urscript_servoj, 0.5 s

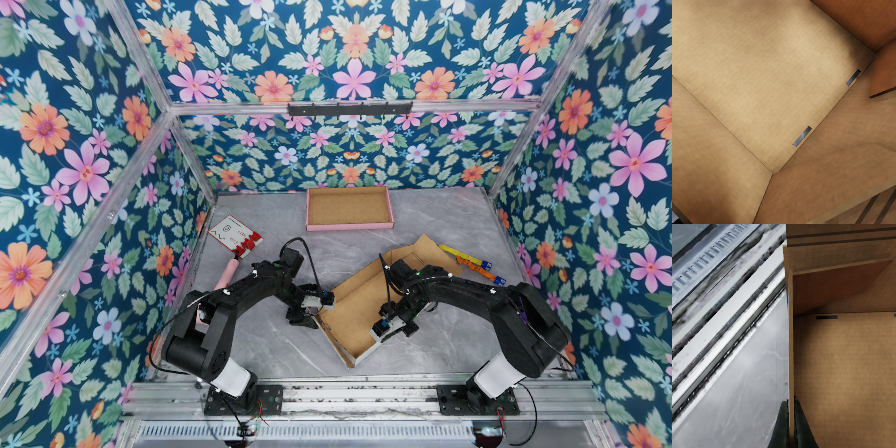R joints 35 93 53 -50 -41 -92, 143 -70 59, -42 51 -75, 79 61 -2, 4. L joints -22 90 50 -44 36 77, 215 119 52, -16 -56 -81, -98 20 6, 74. Camera -107 50 910, 61 1 -79, 0 -100 -2
servoj([0.6063, 1.6309, 0.9184, -0.8680, -0.7236, -1.6045]) # right
rq_move(245) # right
servoj([-0.3757, 1.5745, 0.8721, -0.7649, 0.6260, 1.3445]) # left
rq_move(60) # left

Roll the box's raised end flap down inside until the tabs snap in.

servoj([0.6083, 1.6503, 0.9194, -0.8315, -0.6954, -1.6120]) # right
rq_move(255) # right
servoj([-0.3776, 1.7717, 1.1204, -1.1270, 0.6647, 1.3902]) # left
rq_move(45) # left
